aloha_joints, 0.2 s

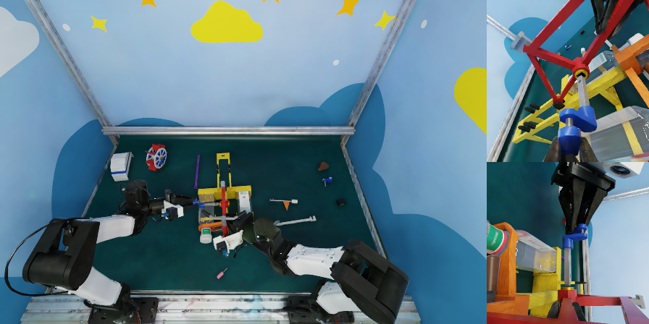R joints 51 79 21 46 -1 -77, 249 -10 139, 62 75 -23, 33 2 95, 10. L joints -7 92 32 34 65 70, 313 115 132, 27 -94 -19, -70 -5 -71, 15. Camera -99 -61 871, 63 -1 -78, -1 -100 0
[-0.120, 1.600, 0.560, 0.593, 1.143, 1.219, 0.17, 0.888, 1.371, 0.362, 0.795, -0.020, -1.344, 0.11]

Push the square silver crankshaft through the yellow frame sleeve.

[-0.128, 1.608, 0.561, 0.609, 1.137, 1.210, 0.00, 0.888, 1.371, 0.363, 0.795, -0.021, -1.344, 0.00]
